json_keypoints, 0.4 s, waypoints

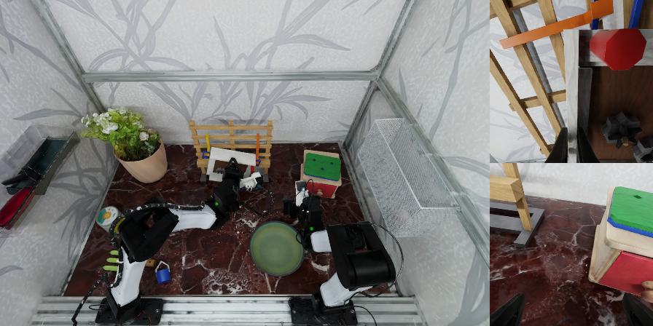R 383 -269 79, 91 4 -41, 9 -99 10, 92. L 460 -15 205, 100 -1 3, 3 25 -97, 7. Camera -111 -71 898, 63 1 -78, 0 -100 -1
{"right": {"points": [273.5, -273.5, 128.0, 378.0, -213.2, 73.5, 388.1, -323.9, 85.0]}, "left": {"points": [339.7, -14.2, 200.9, 460.1, -11.5, 191.3, 459.2, -18.2, 217.8]}}

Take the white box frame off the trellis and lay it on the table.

{"right": {"points": [273.6, -273.5, 128.1, 378.1, -213.2, 73.6, 388.2, -323.9, 85.1]}, "left": {"points": [337.8, -18.5, 212.7, 458.0, -16.3, 206.9, 457.4, -21.4, 226.2]}}
